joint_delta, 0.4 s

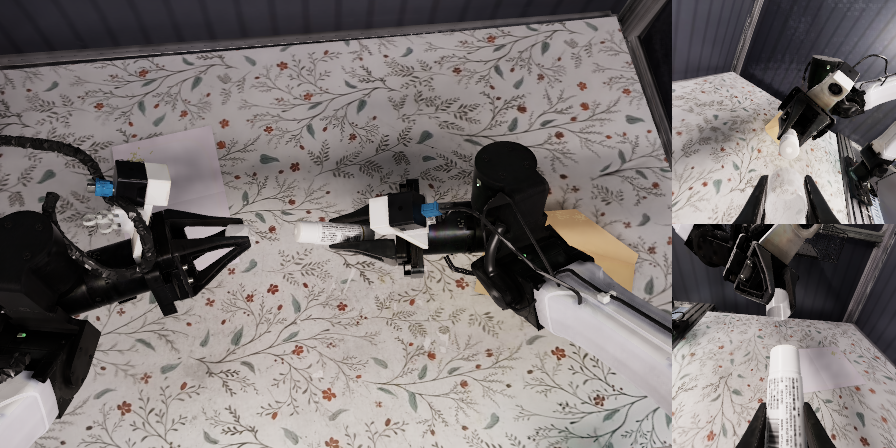R joints 20 97 51 26 -64 -27, 332 -23 202, 8 99 -14, 99 -6 15, 25. L joints -11 83 43 30 64 -17, 327 91 241, 26 -96 -8, -85 -27 45, 25. Camera 143 6 765, 34 -4 -94, -10 -100 1

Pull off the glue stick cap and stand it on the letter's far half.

R501495495491490488488 L568543660092520800488
